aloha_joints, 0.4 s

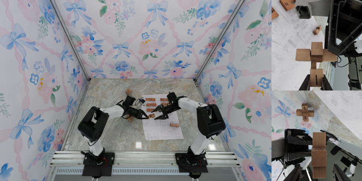R joints 16 103 63 -47 -68 54, 261 -71 121, -23 90 -37, -71 -42 -57, 51. L joints -32 101 54 -5 58 -17, 252 -17 104, -16 -89 -42, -49 -30 82, 18. Camera -123 67 879, 63 0 -78, 0 -100 1
[-0.550, 1.758, 0.944, -0.087, 1.005, -0.299, 0.19, 0.271, 1.805, 1.104, -0.824, -1.191, 0.950, 0.55]

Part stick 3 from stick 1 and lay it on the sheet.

[-0.550, 1.758, 0.944, -0.087, 1.005, -0.299, 0.05, 0.275, 1.805, 1.097, -0.816, -1.198, 0.952, 0.56]
